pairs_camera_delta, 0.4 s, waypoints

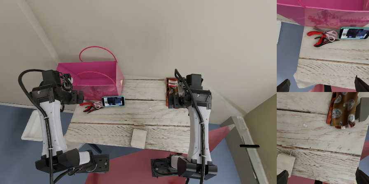R 208 54 755, -6 13 99, 100 -5 6, 92. L -339 36 753, -2 12 99, 100 -6 2, 92. Camera 944, 0 -56 -83

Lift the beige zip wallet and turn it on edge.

R: position x=-126 y=+71 z=+79 rotation rx=-11.1 ry=+1.0 rz=+8.0
